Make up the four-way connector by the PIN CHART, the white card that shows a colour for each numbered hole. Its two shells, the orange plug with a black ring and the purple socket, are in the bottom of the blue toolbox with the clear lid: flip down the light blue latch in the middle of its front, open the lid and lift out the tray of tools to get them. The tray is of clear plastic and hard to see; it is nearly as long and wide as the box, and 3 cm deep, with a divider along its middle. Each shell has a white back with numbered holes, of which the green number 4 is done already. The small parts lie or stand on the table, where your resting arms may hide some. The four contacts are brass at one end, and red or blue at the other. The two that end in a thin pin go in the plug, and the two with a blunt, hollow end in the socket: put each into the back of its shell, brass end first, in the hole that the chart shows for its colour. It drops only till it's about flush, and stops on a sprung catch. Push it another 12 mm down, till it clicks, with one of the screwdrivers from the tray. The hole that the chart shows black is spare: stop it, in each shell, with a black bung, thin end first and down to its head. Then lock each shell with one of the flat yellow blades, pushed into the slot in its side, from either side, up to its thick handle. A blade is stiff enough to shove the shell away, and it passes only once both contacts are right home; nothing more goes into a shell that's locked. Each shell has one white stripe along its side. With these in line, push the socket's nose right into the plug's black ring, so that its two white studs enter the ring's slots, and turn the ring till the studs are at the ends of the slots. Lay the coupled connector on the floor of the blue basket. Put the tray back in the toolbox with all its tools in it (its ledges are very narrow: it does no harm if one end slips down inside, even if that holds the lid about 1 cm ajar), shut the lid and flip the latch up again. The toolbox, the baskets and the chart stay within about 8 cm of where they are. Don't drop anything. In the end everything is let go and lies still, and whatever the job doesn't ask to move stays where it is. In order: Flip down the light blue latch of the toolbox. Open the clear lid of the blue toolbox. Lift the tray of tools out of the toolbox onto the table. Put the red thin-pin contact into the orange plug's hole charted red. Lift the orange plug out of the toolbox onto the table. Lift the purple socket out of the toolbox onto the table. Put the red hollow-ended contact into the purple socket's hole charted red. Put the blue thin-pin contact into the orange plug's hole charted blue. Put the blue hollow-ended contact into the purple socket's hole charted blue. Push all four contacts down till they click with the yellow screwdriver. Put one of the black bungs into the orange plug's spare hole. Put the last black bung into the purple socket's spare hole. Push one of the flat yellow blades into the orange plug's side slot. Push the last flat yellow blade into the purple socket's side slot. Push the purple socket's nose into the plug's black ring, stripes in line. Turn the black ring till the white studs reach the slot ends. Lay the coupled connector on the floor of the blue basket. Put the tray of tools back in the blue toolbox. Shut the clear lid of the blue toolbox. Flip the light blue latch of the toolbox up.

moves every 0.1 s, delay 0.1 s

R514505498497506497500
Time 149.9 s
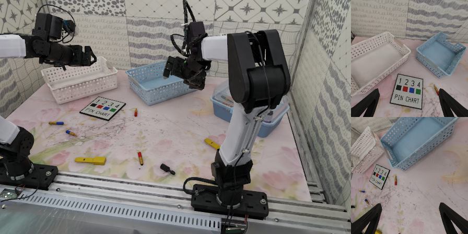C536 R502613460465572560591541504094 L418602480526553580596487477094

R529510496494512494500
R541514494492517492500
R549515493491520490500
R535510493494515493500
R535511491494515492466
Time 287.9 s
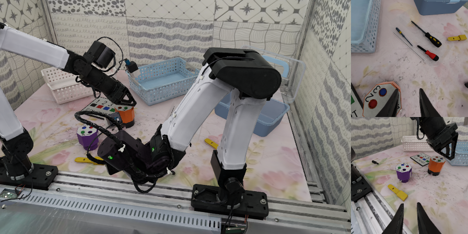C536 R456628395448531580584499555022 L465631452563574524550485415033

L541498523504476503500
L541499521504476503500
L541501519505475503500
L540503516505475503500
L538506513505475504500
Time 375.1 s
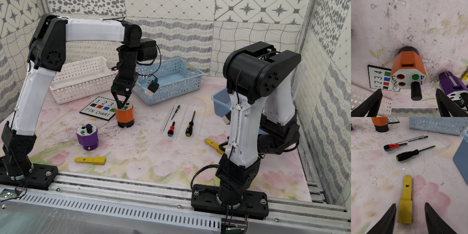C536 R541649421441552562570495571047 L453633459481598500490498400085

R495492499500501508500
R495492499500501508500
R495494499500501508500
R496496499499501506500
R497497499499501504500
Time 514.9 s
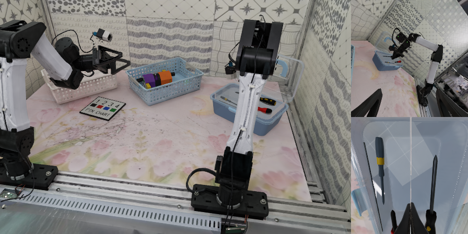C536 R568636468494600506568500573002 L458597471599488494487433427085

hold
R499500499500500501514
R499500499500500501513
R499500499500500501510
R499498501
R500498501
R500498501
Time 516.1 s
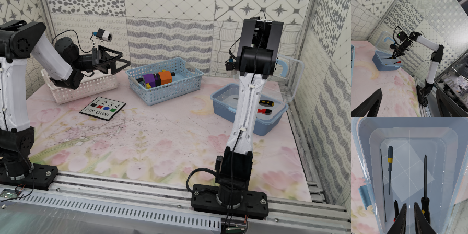C536 R568630469493599508568499573014 L458597471599488494487433427085

R499487495
R498497494
R499498496
R500498499
R500498500
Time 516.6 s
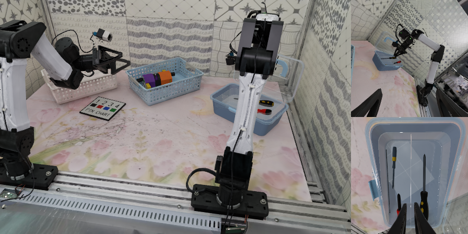C536 R567627468493600506568500573014 L458597471599488494487433427085

R501498500
R501498501
hold
hold
hold
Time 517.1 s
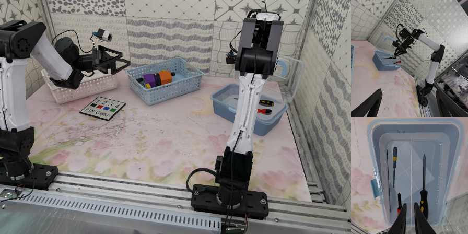C536 R568626468493600507568500573014 L458597471599488494487433427085

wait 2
R498495507503508498500
R496488515506515497500
R495482522508521495500
R493476527511524494500
R494475527512526493500
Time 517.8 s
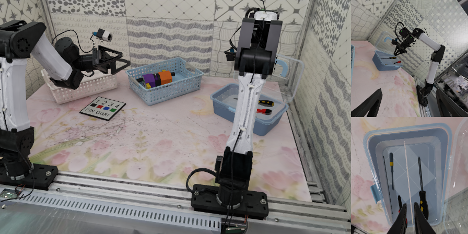C536 R566623472496599511578496563014 L458597471599488494487433427085

R495476525512528494500
R498473525513529493500
R499470526514529493500
R499471526515529493526
R500474526515529494526
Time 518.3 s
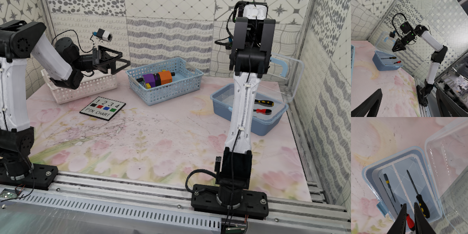C536 R562618479505598520591487539020 L458597471599488494487433427085

R501478525515529494514
R502478526516529495500
R503481526516529495500
R503482526516529495500
R503485526517529495500
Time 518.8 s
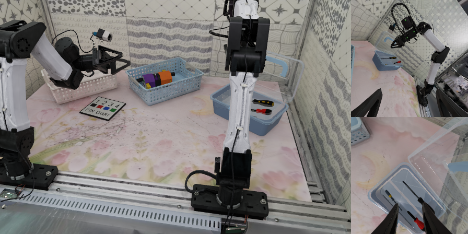C536 R560611487518594531598480504039 L458597471599488494487433427085

R503487526517529496500
R503488525517529496500
R504487525518529496500
R504487524519529496500
R504486522520529497500
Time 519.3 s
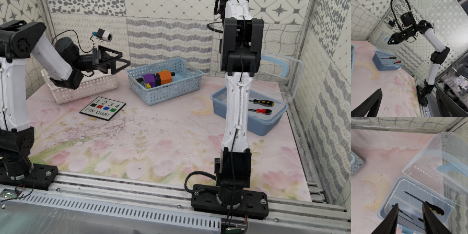C536 R558610492529589535595479475039 L458597471599488494487433427085

R506486522521529497500
R506486523521529497500
R507487523521528496500
R508488522522527496500
R509489518521525496500
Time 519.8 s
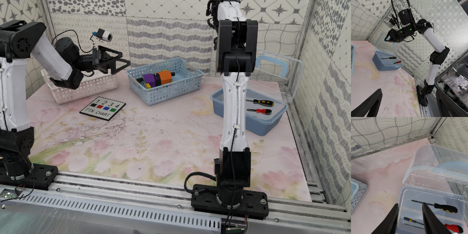C536 R558609498541583539583485446039 L458597471599488494487433427085

R510489516520524496500
R511494514517520496500
R510498514514517496500
R512502516511512496500
R514506517508509496500
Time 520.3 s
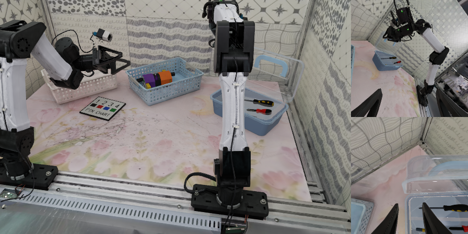C536 R560609502550576541568494427039 L458597471599488494487433427085

R516507518507506496500
R518505518507505496500
R520502517508504496500
R522502517508504496500
R517499515507503496493
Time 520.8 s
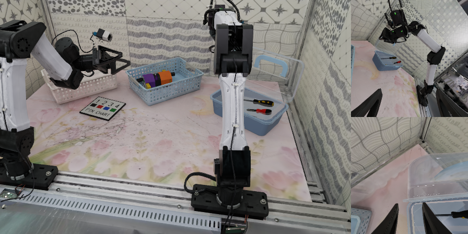C536 R563614506552575541566495425039 L458597471599488494487433427085

R512499511505502496493
R507497508504502496495
R506494507505502496500
R506492507505502497500
R506492507505502497500
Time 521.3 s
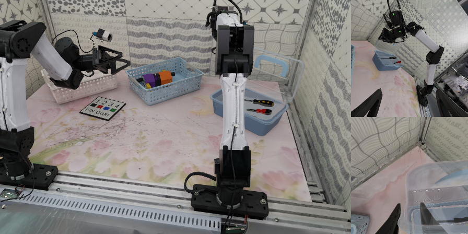C536 R564616508552574542566496425033 L458597471599488494487433427085

R506494505504502497468
R505495504503502497468
R504497502502501498487
R503497500
R503497500
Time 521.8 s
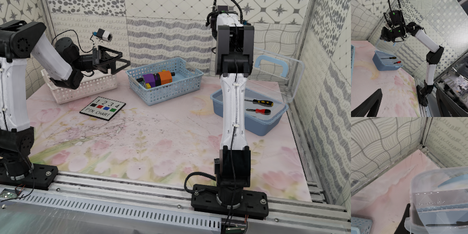C536 R565615509553573543565498424002 L458597471599488494487433427085

R503498500
R500496496505501494499
R496496492508501490499
R491495488511500487499
R489495487511500487499
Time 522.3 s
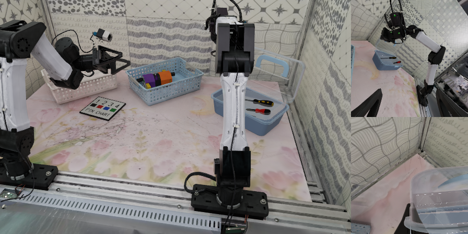C536 R565615508560564548564499423002 L458597471599488494487433427085

R488495487511499487499
R488496487511499487499
R488497486511499487499
R488497486511499487499
R488497486511499487499
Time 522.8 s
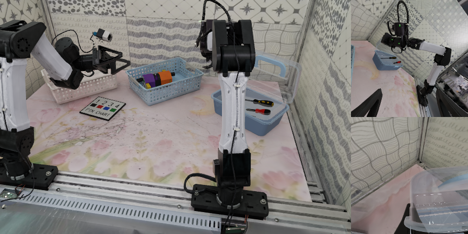C536 R561615504569543558563501423002 L458597471599488494487433427085

R487498487511499488499
R488498488511499488499
R489498489510499490499
R490498491508498491499
R491498492507498492499
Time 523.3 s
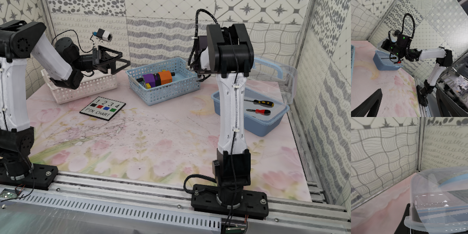C536 R558615500575524562563503423002 L458597471599488494487433427085

R491498494507498492499
R490498495507498492499
R490498497507498493499
R491497499504498495499
R492496501502497497499
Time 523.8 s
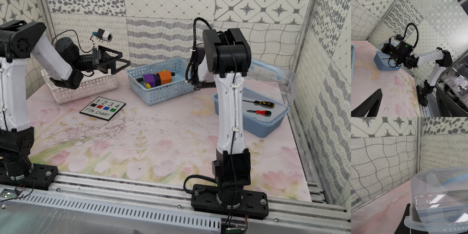C536 R556616497577512563563504423002 L458597471599488494487433427085

R493496502501497498499
R493496503501497499499
R493496504500496499499
R492496504500496499499
R493497504500496499499
